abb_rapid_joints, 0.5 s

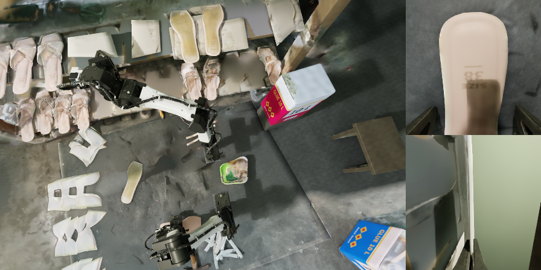R joints -24 97 110 -25 53 -78, 352 -492 662, 21 -97 -13, -2 -14 99, 3. L joints 11 137 41 13 2 14, 279 231 13, 14 -1 -99, -6 -100 0, 94. Camera 80 26 1294, -5 -23 -97, -98 19 0
T_ROB_R: MoveAbsJ [-23.9,96.7,110.0,-25.4,53.1,-77.8], vmax, fine, tool0;
T_ROB_R: g_MoveTo 2.7;
T_ROB_L: MoveAbsJ [10.6,136.8,41.4,13.5,1.8,13.9], vmax, fine, tool0;
T_ROB_L: g_MoveTo 94.0;

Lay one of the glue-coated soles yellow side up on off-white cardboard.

T_ROB_R: MoveAbsJ [-29.6,108.0,130.9,-46.5,42.2,-68.7], vmax, fine, tool0;
T_ROB_R: g_MoveTo 0.2;
T_ROB_L: MoveAbsJ [10.9,137.8,42.3,14.4,2.8,14.2], vmax, fine, tool0;
